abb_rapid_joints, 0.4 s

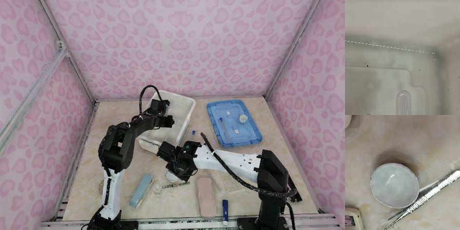R joints 62 108 86 -57 5 95, 202 38 104, 17 13 -98, -55 -81 -21, 25. L joints -19 129 94 -16 20 -11, 513 55 58, 44 -53 -73, -37 -84 39, 11. Camera -112 52 885, 63 0 -77, -2 -100 -2
T_ROB_R: MoveAbsJ [61.6,107.8,86.3,-56.8,5.2,95.5], vmax, fine, tool0;
T_ROB_R: g_MoveTo 25.3;
T_ROB_L: MoveAbsJ [-19.3,128.6,93.7,-15.9,20.4,-11.2], vmax, fine, tool0;
T_ROB_L: g_MoveTo 11.0;

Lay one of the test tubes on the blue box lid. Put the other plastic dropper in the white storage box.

T_ROB_R: MoveAbsJ [65.0,105.6,84.8,-55.1,8.8,101.8], vmax, fine, tool0;
T_ROB_R: g_MoveTo 25.4;
T_ROB_L: MoveAbsJ [-19.4,132.6,93.9,-10.3,20.5,-12.2], vmax, fine, tool0;
T_ROB_L: g_MoveTo 0.0;
